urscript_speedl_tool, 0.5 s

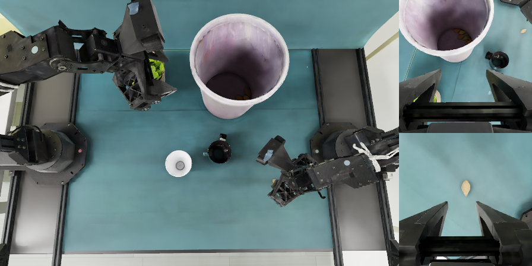R 250 758 24, -5 100 -2, 67 4 74, 38. L -59 472 228, 64 74 18, 27 1 -96, 63. Camera 848, 1 98 22, 100 -1 0

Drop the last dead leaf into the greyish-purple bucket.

speedl(in_tool([-0.010, -0.005, 0.035, -0.02, -0.01, 0.03]), a=5) # right
rq_move(106) # right
speedl(in_tool([0.000, 0.000, 0.000, 0.00, 0.00, 0.00]), a=5) # left
rq_move(0) # left
